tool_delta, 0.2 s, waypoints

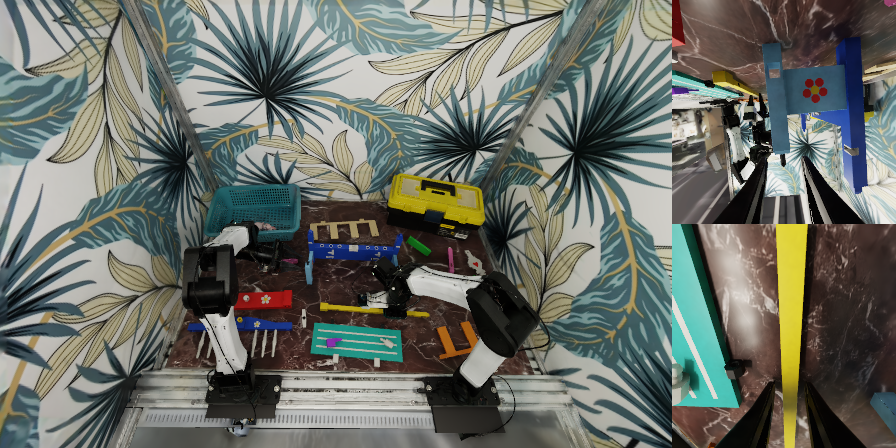R 199 876 339, -1 100 1, 6 -1 100, 34. L -110 764 456, 92 40 0, 4 -8 100, 37. Camera 893, 2 78 63, 100 -2 0

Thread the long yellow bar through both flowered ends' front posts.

R500499500501500500466 L500500500500500500499
